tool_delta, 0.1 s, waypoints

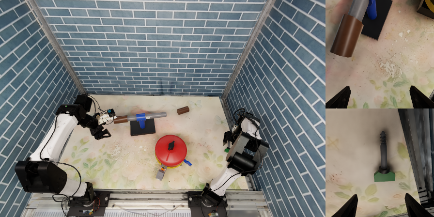R 423 824 376, -1 100 -8, 92 -2 -40, 70. L -296 695 409, 37 91 21, 51 -1 -86, 86. Camera 899, 1 78 63, 100 -2 0

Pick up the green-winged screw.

R499510514502499497501 L500500500500500500501
